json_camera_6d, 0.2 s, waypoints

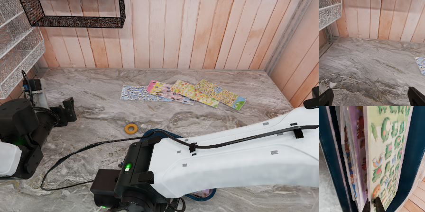R 41 180 468, 29 19 94, 33 -94 9, 6. L -323 -12 579, -12 -55 83, 99 -10 7, 91. Camera 534, 4 -71 -70
{"right": {"position": [0.041, 0.180, 0.468], "rotation": [-0.897, -0.288, 0.335, 0.334, -0.938, 0.089], "gripper": 0.006}, "left": {"position": [-0.323, -0.012, 0.579], "rotation": [-0.045, -0.828, -0.559, 0.992, -0.103, 0.073], "gripper": 0.091}}

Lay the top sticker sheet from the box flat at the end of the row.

{"right": {"position": [0.052, 0.120, 0.447], "rotation": [-0.899, -0.317, 0.300, 0.321, -0.946, -0.039], "gripper": 0.000}, "left": {"position": [-0.323, -0.013, 0.579], "rotation": [-0.045, -0.828, -0.559, 0.992, -0.102, 0.072], "gripper": 0.091}}
